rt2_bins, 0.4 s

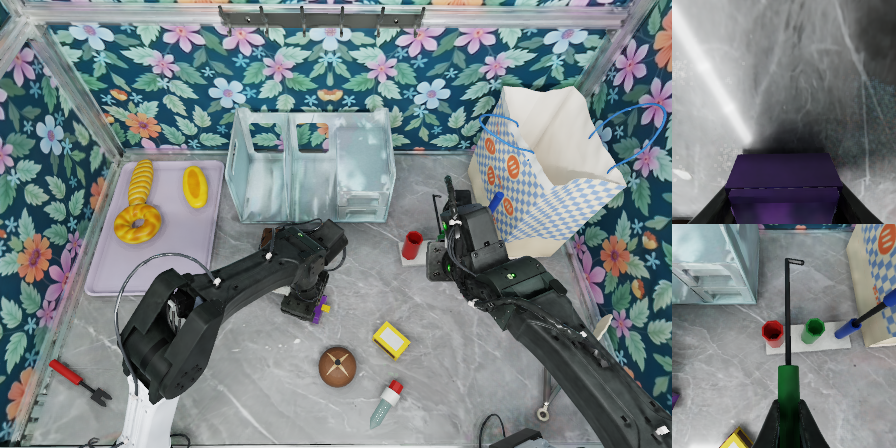R 341 -211 201, 64 0 -77, 1 -100 0, 14. L 307 48 21, 0 -1 -100, 95 -32 0, 59. Camera -5 -2 853, 53 -1 -85, 0 -100 1

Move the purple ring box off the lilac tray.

0 128 128 128 128 128 128 255 128 128 131 128 126 128 0
